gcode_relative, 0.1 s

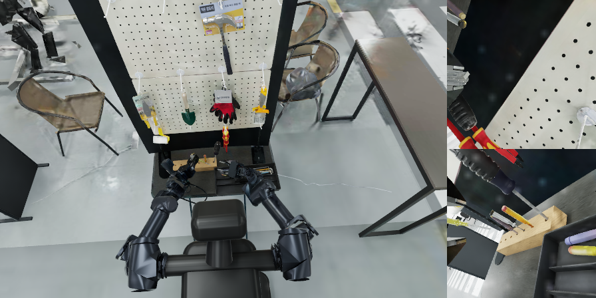R 543 -25 207, 53 72 -44, -82 31 -48, 36. L 586 115 234, 89 -43 -17, -23 -73 65, 15. Camera -159 -25 1448, 55 -1 -84, -6 -100 -3

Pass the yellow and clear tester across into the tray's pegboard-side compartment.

T2 G91 G1 X-6.8 Y-7.7 Z2.6 A-2.8 B-0.7 C0.6 S0.0
